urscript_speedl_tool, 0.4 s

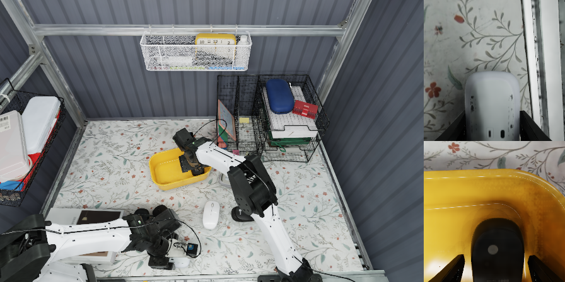R -58 849 572, -2 91 42, 97 -8 23, 70. L -116 862 211, 34 94 -6, -11 -3 -99, 56. Camera 886, 1 77 63, 100 -1 0

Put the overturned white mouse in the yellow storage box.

speedl(in_tool([0.053, 0.013, -0.188, 0.02, -0.02, -0.04]), a=5) # right
rq_move(49) # right
speedl(in_tool([0.039, -0.124, -0.183, 0.33, 0.01, -0.66]), a=5) # left
rq_move(210) # left
